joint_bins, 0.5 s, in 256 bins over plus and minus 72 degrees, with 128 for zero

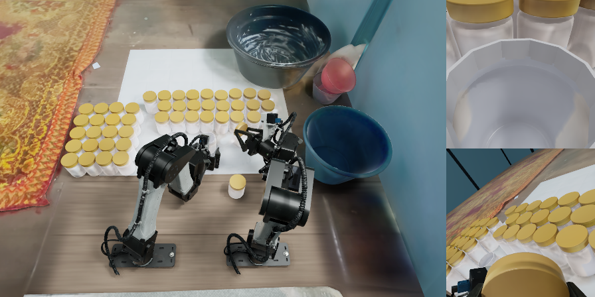R joints -17 90 27 56 -61 26, 367 -138 174, 72 69 -6, 57 -63 -52, 56. L joints -32 124 32 74 -17 -4, 403 -12 17, 93 -24 -30, -25 -97 -2, 84. Camera -182 -46 891, 55 -3 -83, -1 -100 3

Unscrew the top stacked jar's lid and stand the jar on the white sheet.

128 128 128 128 128 128 41 135 82 132 60 153 119 234
